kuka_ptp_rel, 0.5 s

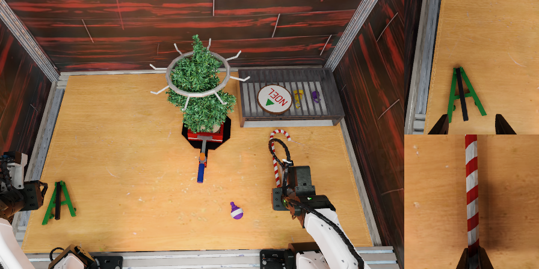R joints 7 59 22 -33 0 3, 202 -295 38, 36 2 -93, -1 -100 -3, 10. L joints 47 55 54 -62 23 36, 199 413 207, 57 5 -82, 7 -100 0, 42. Camera -20 -46 924, 46 0 -89, -2 -100 -2

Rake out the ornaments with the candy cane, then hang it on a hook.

R: PTP_REL {A1 0.21, A2 -0.34, A3 -0.18, A4 0.09, A5 0.28, A6 0.16}
R: GRIP(0.0)
L: GRIP(41.1)
